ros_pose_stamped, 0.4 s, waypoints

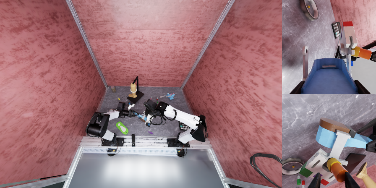R 206 -13 181, 26 28 -92, 16 93 33, 34. L 229 91 115, -2 -96 -28, -31 -26 92, 68. Camera -130 52 873, 64 0 -77, 1 -100 1
right_pose: {position: {x: 0.2061, y: -0.0132, z: 0.1806}, orientation: {x: 0.100, y: 0.975, z: 0.158, w: 0.119}}
right_gripper: {position: 0.0337}
left_pose: {position: {x: 0.2291, y: 0.0906, z: 0.1146}, orientation: {x: 0.788, y: -0.129, z: 0.087, w: 0.595}}
left_gripper: {position: 0.0678}

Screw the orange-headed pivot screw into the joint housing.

right_pose: {position: {x: 0.2044, y: -0.0219, z: 0.1941}, orientation: {x: 0.101, y: 0.975, z: 0.160, w: 0.117}}
right_gripper: {position: 0.0340}
left_pose: {position: {x: 0.2261, y: 0.0945, z: 0.1067}, orientation: {x: 0.793, y: -0.115, z: 0.074, w: 0.593}}
left_gripper: {position: 0.0271}
